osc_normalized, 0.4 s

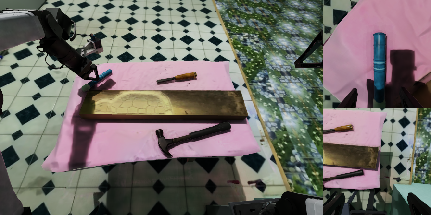R 275 -340 298, 44 2 -90, 3 -100 0, 95. L 506 249 52, 23 -22 -95, -67 -75 1, 61. Camera 56 13 489, 54 -7 -84, -7 -100 4

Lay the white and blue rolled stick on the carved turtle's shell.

[0.000, 0.000, 0.000, 0.000, 0.000, 0.000, -1.00, 0.023, -0.017, -0.081, -0.005, -0.003, -0.009, -0.27]
